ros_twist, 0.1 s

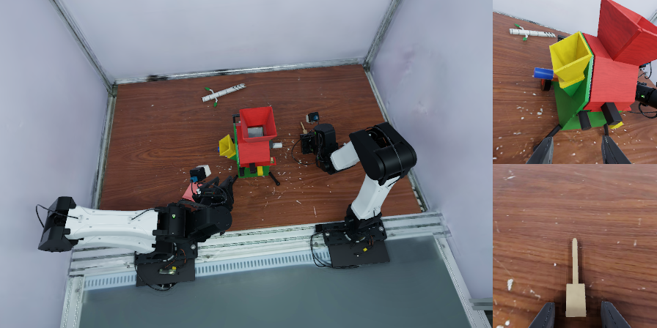R 378 -225 13, 81 10 -58, 11 -99 -1, 35. L 142 99 185, 88 -36 -31, -23 -89 39, 37. Camera -199 45 936, 46 -2 -89, -9 -100 -2

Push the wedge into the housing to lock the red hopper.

right_twist: {linear: {x: 0.007, y: 0.000, z: -0.002}, angular: {x: 0.00, y: 0.00, z: 0.00}}
right_gripper: {position: 0.036}
left_twist: {linear: {x: 0.000, y: 0.000, z: 0.000}, angular: {x: 0.00, y: 0.00, z: 0.00}}
left_gripper: {position: 0.038}
